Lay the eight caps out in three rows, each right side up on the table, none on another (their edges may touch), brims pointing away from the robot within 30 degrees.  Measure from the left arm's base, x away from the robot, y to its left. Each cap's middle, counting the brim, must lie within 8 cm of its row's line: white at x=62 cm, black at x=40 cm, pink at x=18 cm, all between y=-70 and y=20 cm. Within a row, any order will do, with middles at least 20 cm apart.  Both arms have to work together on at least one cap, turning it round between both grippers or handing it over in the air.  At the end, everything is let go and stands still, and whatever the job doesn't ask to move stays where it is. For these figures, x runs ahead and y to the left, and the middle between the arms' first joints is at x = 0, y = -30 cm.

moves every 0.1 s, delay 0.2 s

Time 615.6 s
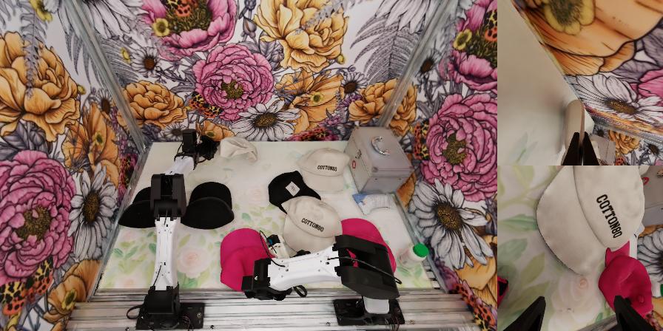C550 R539703321551559563565426517069 L461700455557537574521407530004

R515496500504483468500
R514494501504485471500
R513493501504486472500
R512494501504486472500
R512494500504486472500
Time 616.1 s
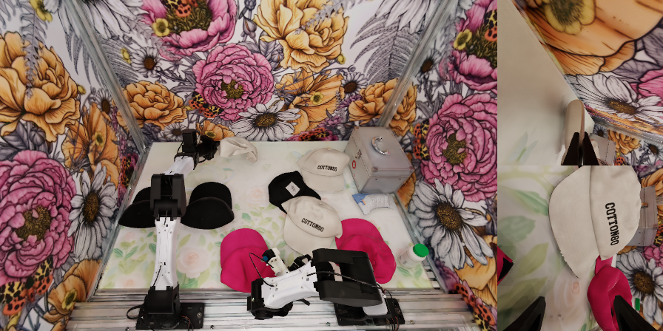C550 R540707319550545574542413524069 L461700455557537573521407530004

R511492501503489476500
R510489502503493481500
R509487503503495484500
R510488502503496485500
R511488502502497485500
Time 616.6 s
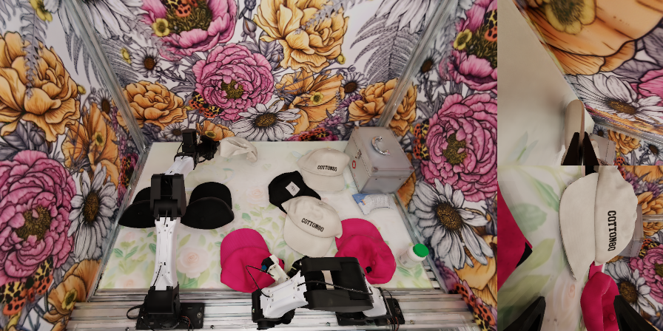C550 R541708319547537580528408526069 L461700455557537573521407530004

R511488501502497485500
R510489501502498486500
R508489501501498489500
R506491500501499492500
R505493500500500494500
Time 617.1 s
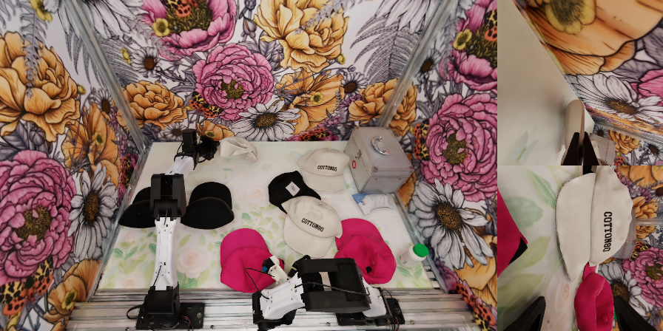C550 R542707319548532582521405525069 L461700455557537573521407530004

R502496500500500497500
hold
hold
hold
hold
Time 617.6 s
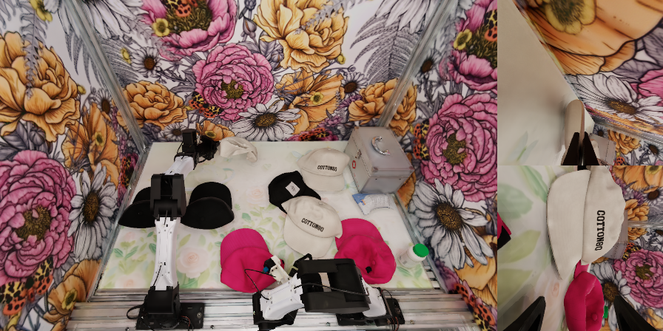C550 R543705319549528582514404524069 L461700455557537573521407530004

L496508499500500501508
L492515499
L489523495
L487527492
L487528492
L489528493499500501508
L490529494
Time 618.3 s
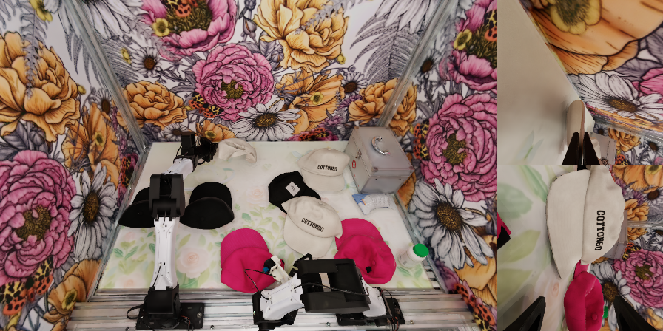C550 R543705319549528582514404524069 L460702453558535574521406528005

L491530494497499502500
L492528495497499502500
L493528496497499502508
L493530496496499502500
L493531496496499502500
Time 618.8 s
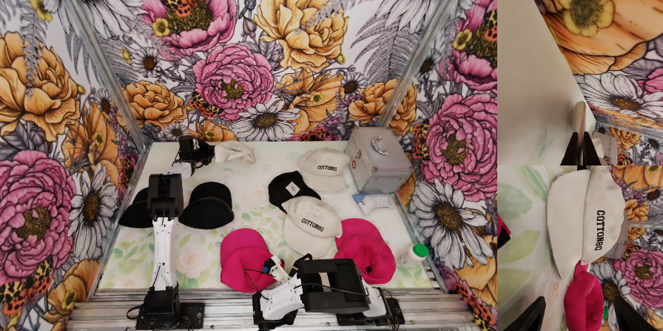C550 R543705319549528582514404524069 L458705452558533574521406526006

L494531496496499502500
L494530496496499502500
L494529497496499502500
L495529497496499502521
L495529497496499502521
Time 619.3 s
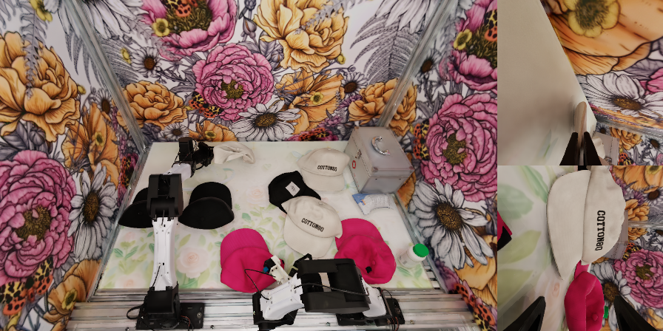C550 R543705319549528582514404525069 L457706452558533574521406526007

L495521500498499500513
L496500507504500499500
L497497508504499499500
L497497508504499499500
L497497507504499499500
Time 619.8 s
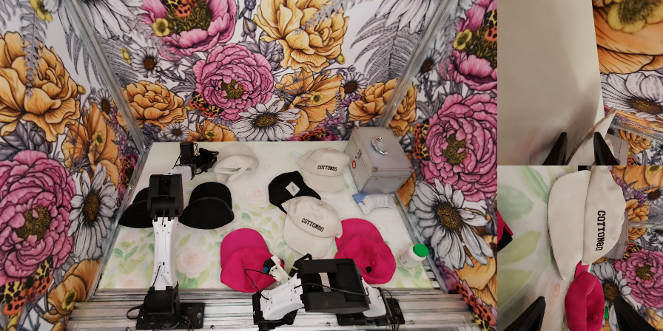C550 R543705319549529582515404525069 L457715449557541571523409533027

L497497505503499499500
L497497504
L498497502
L499497502
L500497501
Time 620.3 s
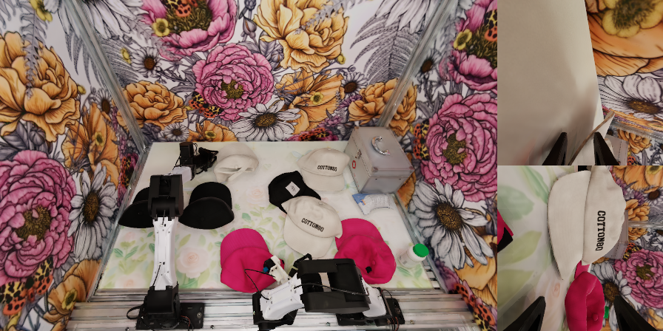C550 R543705319549529582515404525069 L456714450557538573523407530027

L500498501
L500498500
L500498500
L500498500
L500498500
hold
L500498500
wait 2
R505504505 L494495492
R509507511500500501500 L487492484
R513510514501499502500 L481483476
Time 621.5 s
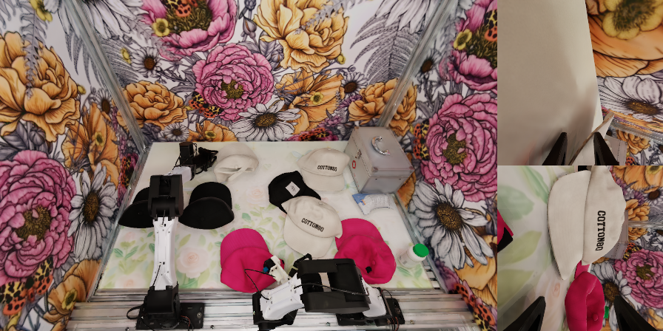C550 R543705319549529582515404525069 L456714450557538573522407530027

R514511517 L480476473
R509509514502498502500 L486473479
R504507510502497502500 L497465487502503500500
R503506509502497502500 L506458494504504500500
R504506508501497501500 L510454496505505500500
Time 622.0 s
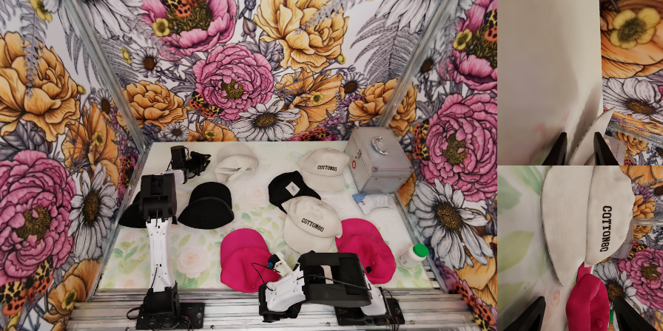C550 R547708323550530581517405525069 L448714443554540574521409535027

R504506508 L510453497505505500500
R504505507 L509454497506505500500
R504505506 L509457498506505500500
R504505506 L509456499507504501500
R504505506 L509455500507504501500
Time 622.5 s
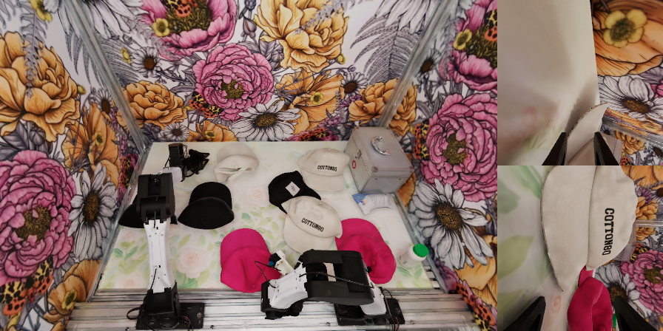C550 R547708324548531582518405526069 L447710442554542573521409537027

R505505506 L508453501507504501500
R505505506 L509454501508504501500
R504505505 L509456502508504501500
R504505505 L508458502508504500500
R504505504 L508460502508504500500
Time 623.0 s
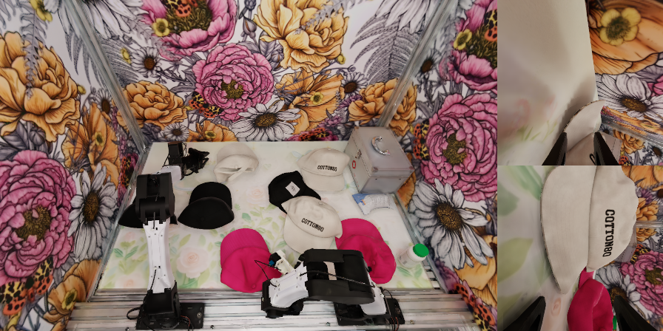C550 R548709325547531582518405526069 L447708442554543572521410538027

R504505504 L509460502508504500500
R504505504 L509460502508504500500
R504504503 L508463502508504500500
R505505502 L505472502507503501500
R504504501 L503487500504502500500
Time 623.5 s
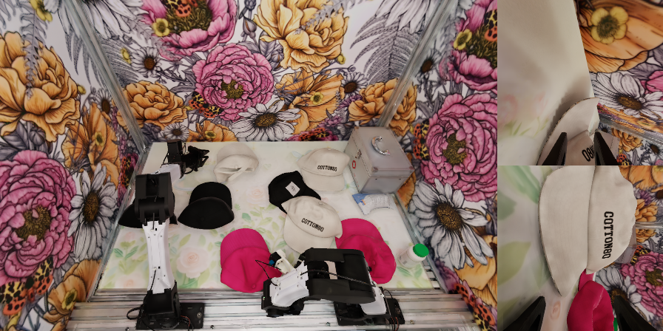C550 R548709326546531583519405525070 L448703442555541573521409535027

R500500500500500500500 L500500500500500500500
L500500500500500500500
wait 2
R502501502
R503503505
R506503510
R508503513
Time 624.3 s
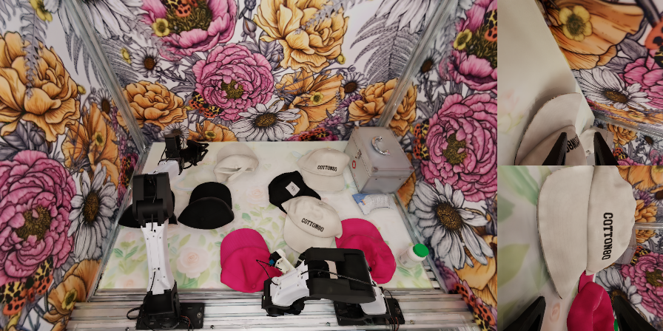C550 R548709327546531583519405524070 L448695443557537574522407529027

R500500500
R500500500
R495499495
R494499491
R494499491
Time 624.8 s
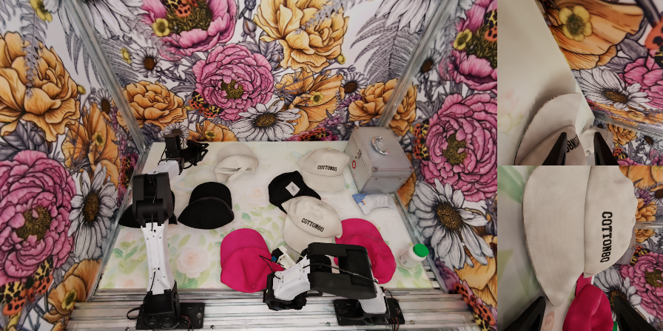C550 R550708329547530583519405524069 L448695443557537574522407529027

R494499492498499501500
R495500493497499502500
R495500495496499502500
R496501496495499503500
R498501499496499504500
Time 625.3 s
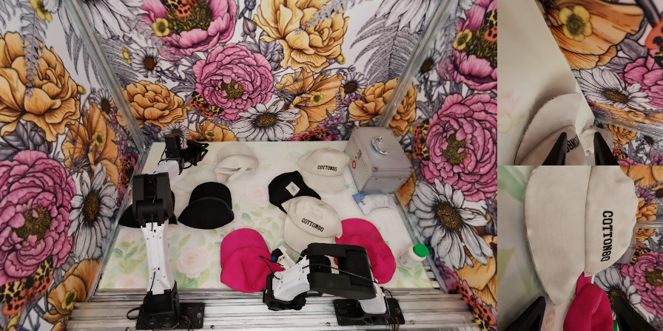C550 R550709329547530583518405524069 L448695443557537574522407529027

R499501501496500505500
R499501503497501506500
R498501504497502507500
R497501504497502507500
R496501503497502508500
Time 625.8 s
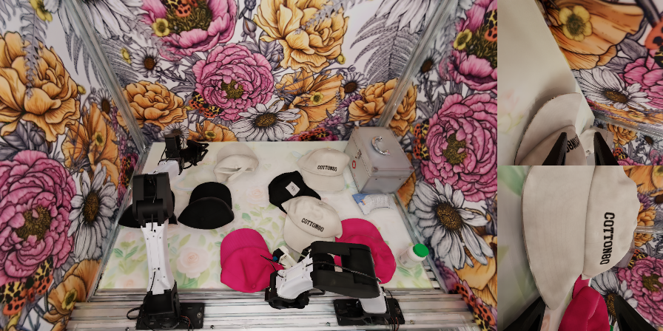C550 R551709330546530584514405526069 L448695443557537574522407529027

R496501503497502508500
R497501504497502508500
R495501502497501508500
R494501499497501508500
R492501497497501508500
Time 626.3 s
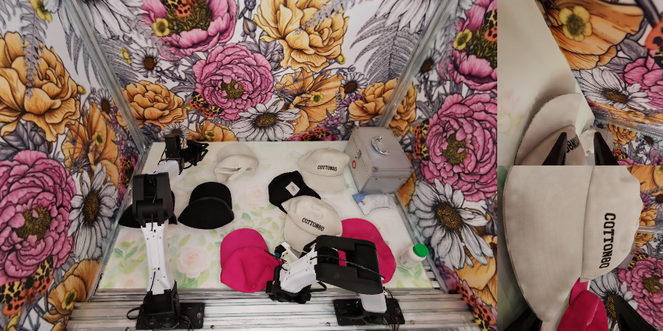C550 R553709333546530583514405526069 L448695443556537574522407529027

R492501497497502508492
R492501496497502508492
R492500496498502508484
R493497497499501506484
R494496499500500504484
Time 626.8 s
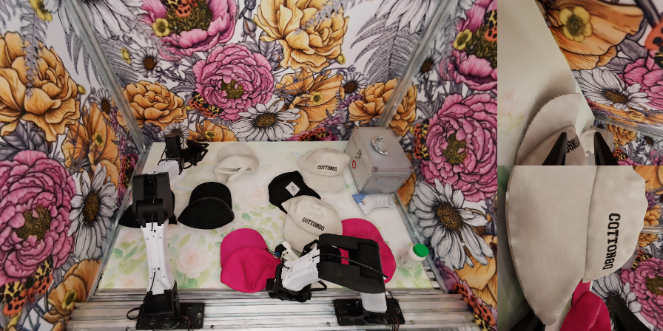C550 R553710333546533582517405528060 L448695443556537574522407529027

R495494500501499502484
R497494500501499500484
R498495500501499499484
R500496500501499498484
R501497500501499498484
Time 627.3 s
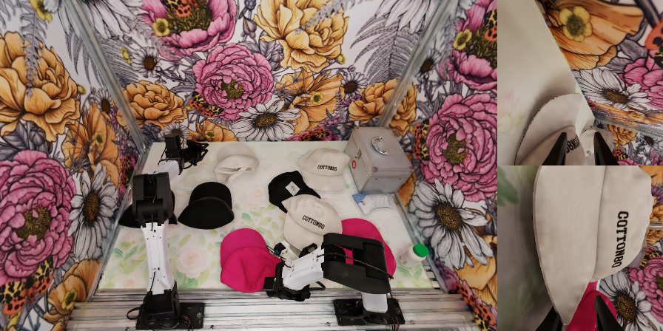C550 R551710333546537581523407529029 L448695443556537574522407529027

R502497501501499498487
R501498501501499498490
R501498501501499499491
R500499501501500499492
R500500500500500500495
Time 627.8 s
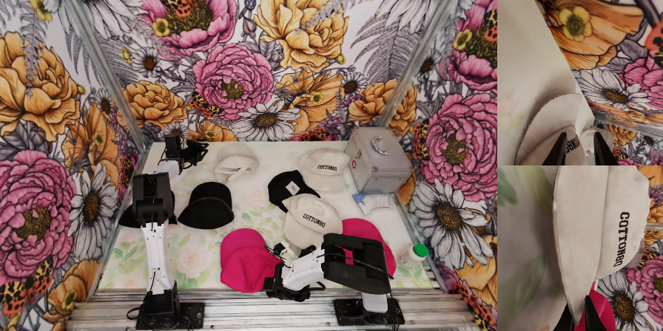C550 R551709333546536581521407529011 L448695443556537574522407529027

R500500500500500500495
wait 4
R500488500 L497491491505504505500
R500475500 L494481482510508511500
R499461500 L494477476512510513500
R499453500 L495473473513512514500
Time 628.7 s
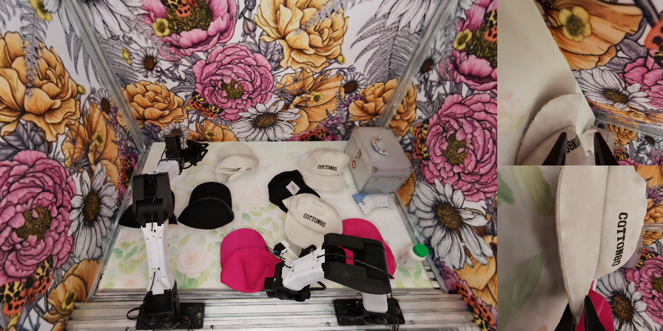C550 R552708333546535582521407529010 L448695442556537574524407528027

R501451500499500497491 L493477475513511513500
R503451499499500495491 L495486473511511513500
R504451499499500494491 L497492472510511513500
R504451499499500494491 L498493471509512512500
R503457502499495495491 L498488467512513514500
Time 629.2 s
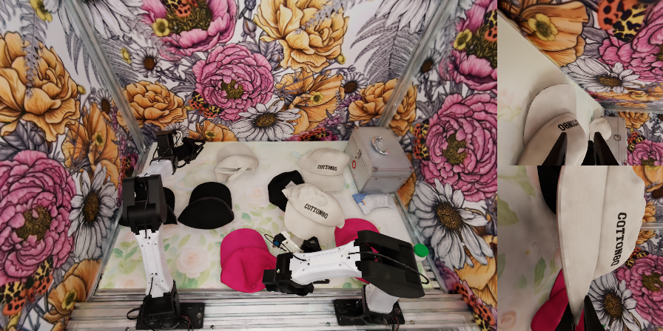C550 R550691333544537582526407528009 L446684435558534574542410508027

R502463506499491495491 L497484463514514515500
R500472510499487495491 L498483459516515517500
R496477513500484494491 L499482458518516517500
R493484515501483495491 L501485457518516517500
R492488516502483495491 L502488457518516517500
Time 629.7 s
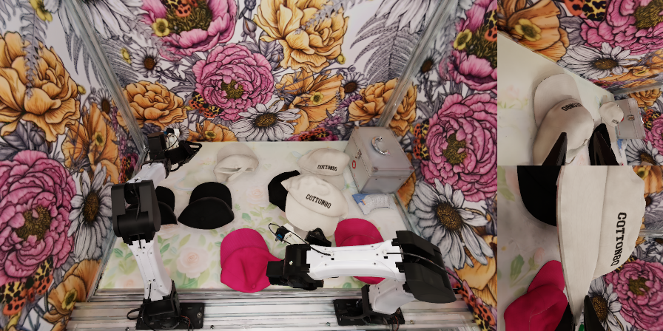C550 R550677334538538584523408532009 L444676423562533571557419487027

R489489517502483496491 L503491456518516517523
R486489518503483497491 L504492456518516517523
R484488519504483497491 L506493455518516517513
R483487519504483498491 L507493455518516516500
R482487518504483499491 L508494454518516516500
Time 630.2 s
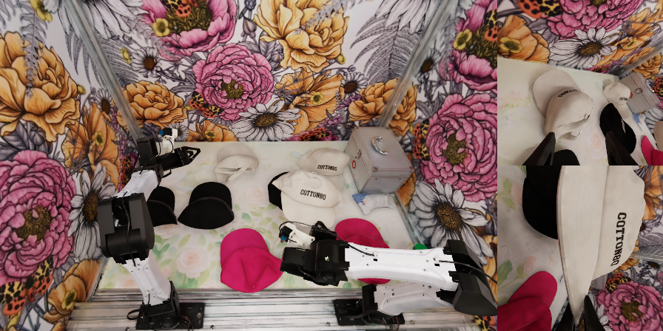C550 R550673338522539589513408537009 L444668409566530569569440460049

R480487518503483501491 L508496454518515516500
R478487517502482502491 L509498454518515515500
R477487517502482503491 L510499455518515515500
R477486517502481504491 L512501455518515514500
R477486517502480505491 L512502456518515514500
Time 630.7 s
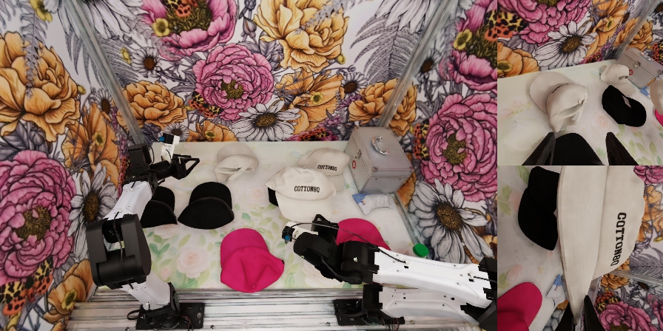C550 R549671343508538592501408538009 L446662394570528566571468437050

R477485516502480506491 L514503456518515514500
R476483516503479507491 L514503457518515513500
R475482515503479507491 L515504457518515513500
R475482515504478507491 L516505457518515513500
R474481515505478507491 L517507458518514512500
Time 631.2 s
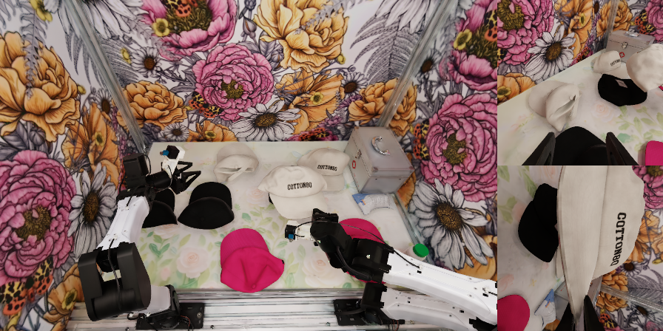C550 R548671348492542591492409541009 L451658379574526562564502423050

R474480514505477508491 L519508459518514512500
R474478514506477508491 L521509460518514511500
R474476514506477509491 L522509462518514511500
R474475514507477509491 L524510464518515511500
R474474514508476509491 L524510465518515511500
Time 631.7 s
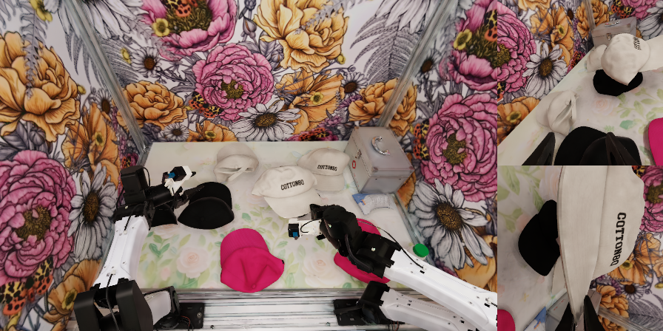C550 R545671352476546585484411544009 L456655365577523559550535421050

R473472514508476509491 L525511467518514511500
R473470515509476509491 L525512468517513510500
R473467515510476509491 L526513470518513510500
R473462516511476510491 L525513475518511510500
R474460516513476510491 L525513479519510511500
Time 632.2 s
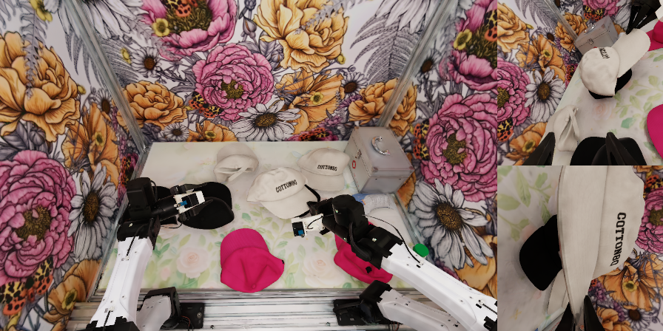C550 R544674356461551577478414545009 L465655352583520552529564429050

R474460516513476510491 L525513483520509511500
R475462516513476509492 L525513486521508511500
R476463516513475509492 L525514489521507511500
R477463516513475509492 L526515492521507510500
R478464515513475508492 L526514494522506510500
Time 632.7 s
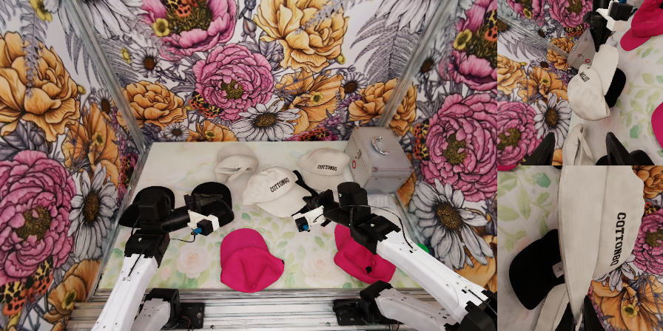C550 R541673360445551566473414543009 L477655343588518544510584447050

R480465510514480508492 L527515498523506510500
R483467506514485507492 L528514500524505510500
R486470503513489507492 L527514504523504509500
R488471505512492506492 L525515506520503508500
R490471507512493506492 L520515508517502507500
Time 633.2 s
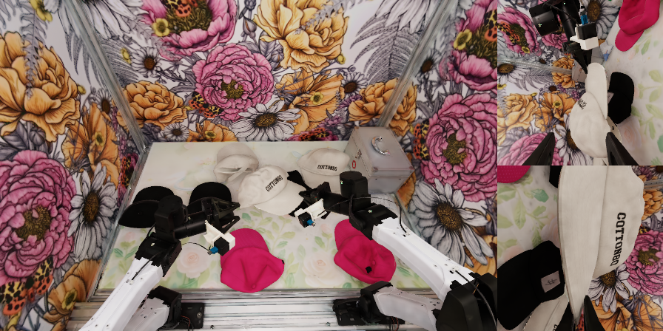C550 R537671363434549557469413538009 L489656338591515538494597476050

R490472507512494506492 L516513508514501506500
R491473507511495506492 L513511507511501505500
R494479507509496505492 L511511505509501504500
R496485506507498503492 L510512505507501504500
R498491504504499502492 L510511504506501503500
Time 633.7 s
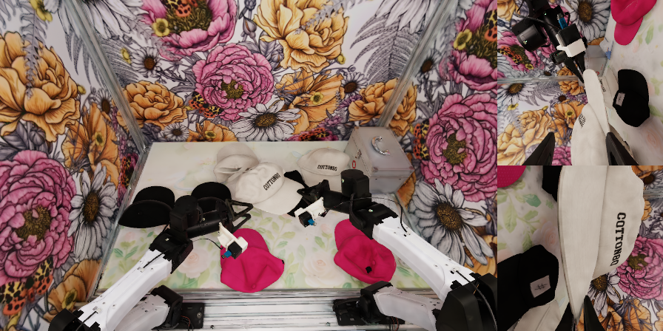C550 R535667363429543556470410532009 L497658340592515536486599496050

R499496502 L510511504505502503500
L510510503505502503500
L507510503503501503500
L505507502
L503506502
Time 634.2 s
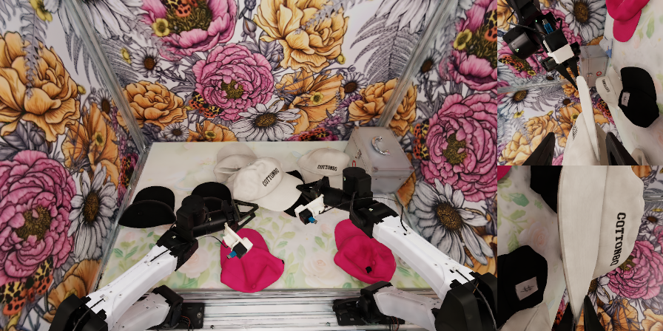C550 R534663364427538556472408526009 L500659341592514535483598505050

L502506502
L502506501
L502506501
L502506501
L501504500
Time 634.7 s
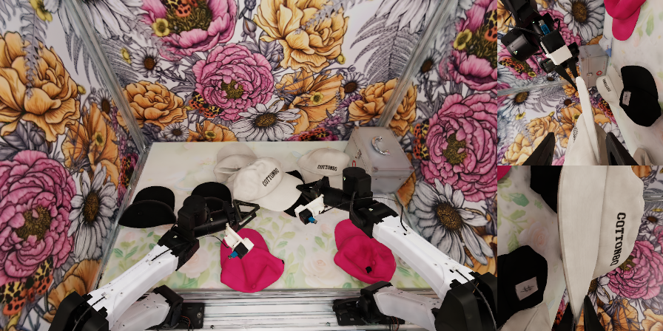C550 R534663364427538556472408526009 L501660341592515536482598507050

L500503500
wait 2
L500502499
L500502499
L500502499
L500502499
L500502499
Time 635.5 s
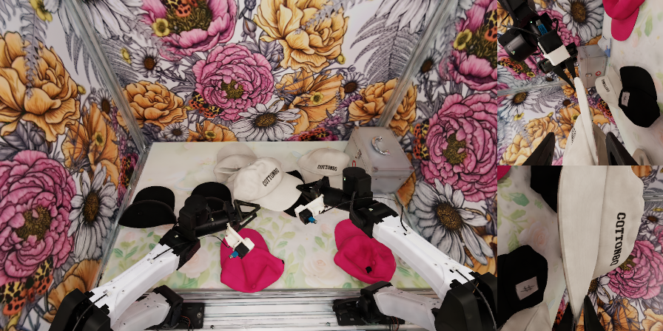C550 R534663364427539556472408526009 L501660342592515536481598506050

L500502500
L500502500
L500502500
L509507505502501500500
L519511510505502500500
L517510510505502500500
L518504511506501499500
L517495510508500497500
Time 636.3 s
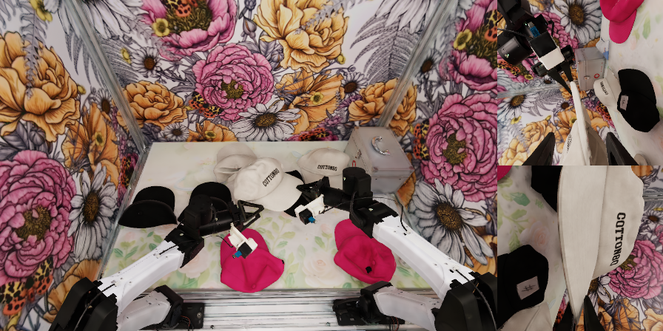C550 R535664364427539556472408527009 L505664343593517533480598506050

L517494509508500497500
L516492510507500498500
L514486510507499497500
L514484510506499497500
L513484510506499497500
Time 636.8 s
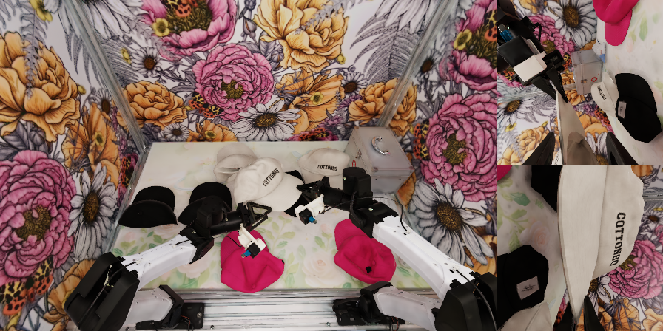C550 R535664364427539556472408527009 L511669345593517532480598508050

L510485509505499497500
L509486509504499498500
L510487508504499498500
L511487509504499498500
L510489508503499498500
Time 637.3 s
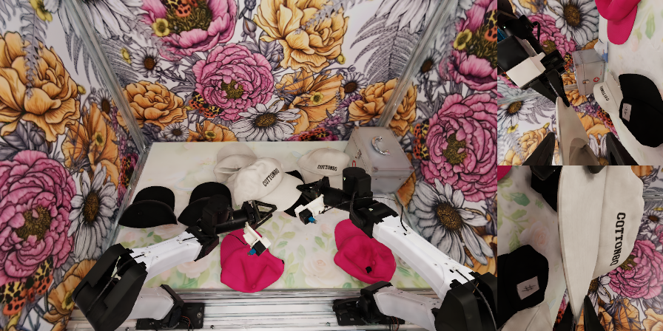C550 R535664364427539556472408527009 L515669346593516533480598510050

L506488507503499498500
L504487506503499498500
L503486505504500497492
L503486505504500497492
L503487505503500498484
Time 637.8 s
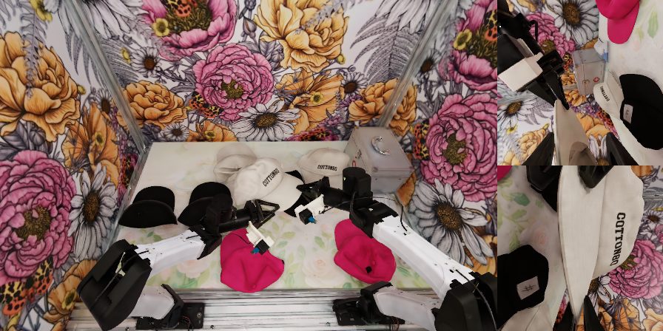C550 R535664364427539556472408527009 L516669347593516533480597510048

L503489504503500498484
L502494503502500499484
L500500501500500500484
L500502500500500501485
L500501500500500500488
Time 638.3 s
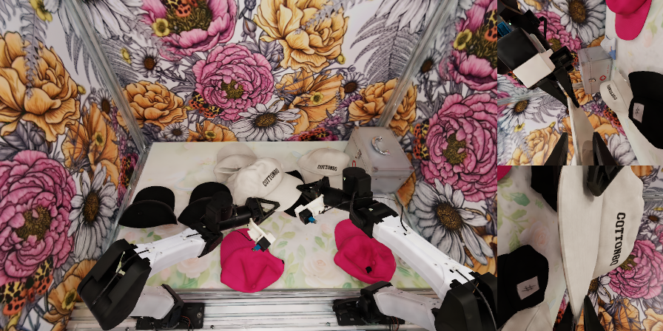C550 R535664364427539556472408527009 L517665349593513534482598513022

L499502500500500501490
R500503499 L499506499500500503491
R500507498500500496492 L499512498500500505493
R500509497499500496492 L499515498499501506493
R501510497499500496492 L499516498500501506494
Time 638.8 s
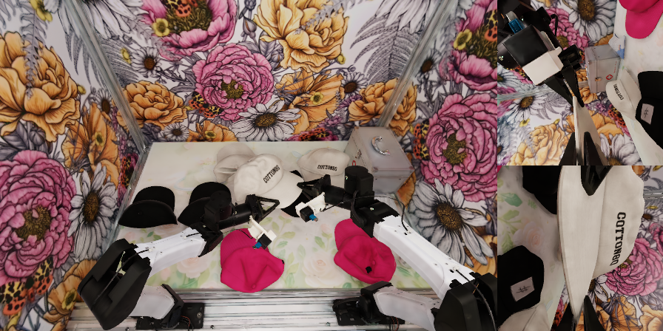C550 R535661365426535557476407526009 L518661349594507534488598513008

R501510497499500496492 L499515498500501506495
R501510497499500496492 L499515498500501506494
R501509497499500496492 L499515498500501506494
R501508498499499497492 L500514498499501506494
R501506498 L500513498499501505494
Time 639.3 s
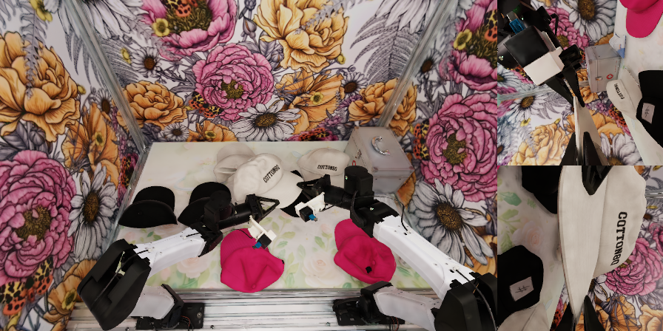C550 R535661365426536558475407526009 L517661349594507535487598514007

R501504498 L500512498498501504494
R500503498 L499511498498500503494
R500502498 L499510498498500502494
L499508499
L499508499
